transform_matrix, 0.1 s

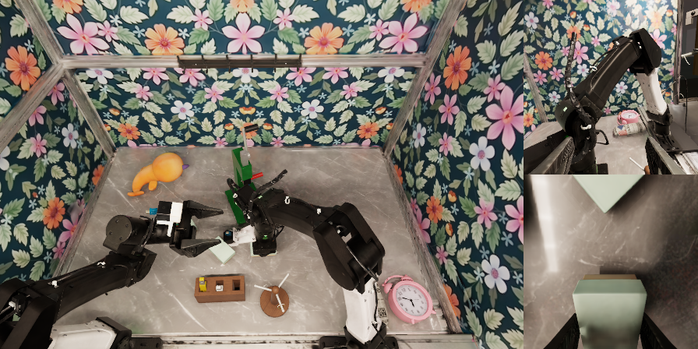R 281 -58 50, 4 5 -100, 100 8 5, 52. L 197 43 316, -3 -98 19, -99 1 -13, 66. Camera -125 -60 885, 64 0 -77, -1 -100 -1
right matrix: -0.078 0.996 0.041 0.281 0.996 0.076 0.055 -0.058 0.051 0.045 -0.998 0.050; gripper: 0.052
left matrix: -0.129 -0.991 -0.030 0.197 0.189 0.005 -0.982 0.043 0.973 -0.132 0.187 0.316; gripper: 0.066

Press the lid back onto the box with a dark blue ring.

right matrix: -0.103 0.995 0.009 0.275 0.995 0.103 -0.004 -0.064 -0.004 0.008 -1.000 0.032; gripper: 0.049
